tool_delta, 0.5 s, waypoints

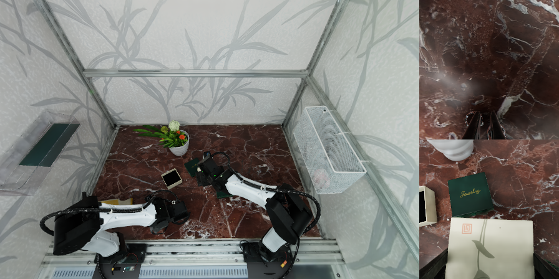R -4 803 434, -21 79 58, 96 4 29, 87. L -219 890 253, -23 92 30, 76 -2 65, 12. Camera 905, 0 77 63, 100 0 0

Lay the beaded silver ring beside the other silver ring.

R504444501518504494498 L511497469502499500501
